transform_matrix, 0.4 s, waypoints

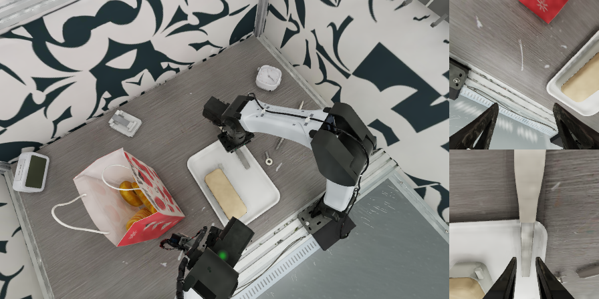R 345 -174 44, 2 -2 -100, -3 -100 2, 30. L 99 67 115, 6 5 -100, 57 -82 -1, 83. Camera 149 -10 747, 27 -17 -95, -55 -83 -1
right matrix: 0.999 -0.035 0.021 0.345 -0.034 -0.999 -0.024 -0.174 0.022 0.023 -0.999 0.044; gripper: 0.030
left matrix: 0.821 0.568 0.056 0.099 0.565 -0.823 0.050 0.067 0.075 -0.009 -0.997 0.115; gripper: 0.083

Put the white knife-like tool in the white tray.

right matrix: 0.995 -0.066 0.069 0.359 -0.066 -0.998 -0.010 -0.174 0.070 0.006 -0.998 0.021
left matrix: 0.672 0.740 0.028 0.105 0.739 -0.672 0.050 0.133 0.055 -0.013 -0.998 0.128; gripper: 0.084
